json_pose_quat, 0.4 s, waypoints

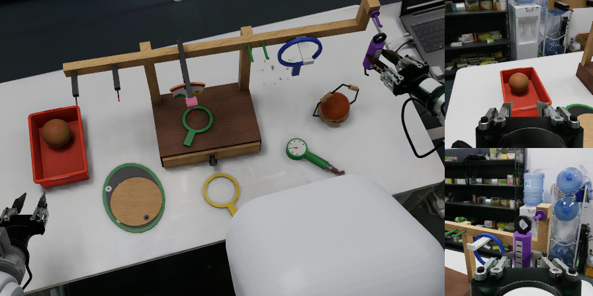R 564 -429 324, 91 33 -26, 34 -94 -1, 30. L 499 360 179, 83 -20 -53, -23 -97 0, 41. Camera -31 79 1314, 42 -12 -90, -27 -96 0
{"right": {"position": [0.564, -0.429, 0.324], "rotation": [0.109, -0.782, -0.131, -0.600], "gripper": 0.030}, "left": {"position": [0.499, 0.360, 0.179], "rotation": [0.057, 0.868, -0.102, 0.482], "gripper": 0.041}}

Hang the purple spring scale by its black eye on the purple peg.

{"right": {"position": [0.569, -0.440, 0.329], "rotation": [0.112, -0.784, -0.134, -0.596], "gripper": 0.000}, "left": {"position": [0.499, 0.360, 0.180], "rotation": [0.057, 0.868, -0.101, 0.482], "gripper": 0.040}}
